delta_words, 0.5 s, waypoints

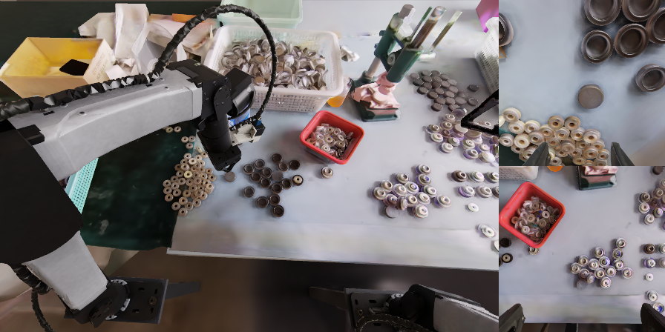R 364 242 198, 2 88 48, 100 0 -4, 93. L -76 466 264, 0 100 2, 50 2 -87, 48. Camera 550, -2 88 47, 100 2 0

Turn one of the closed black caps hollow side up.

L right 6 down 31 near 3 tipnear 2 cw 2 tipleft 1 close 1
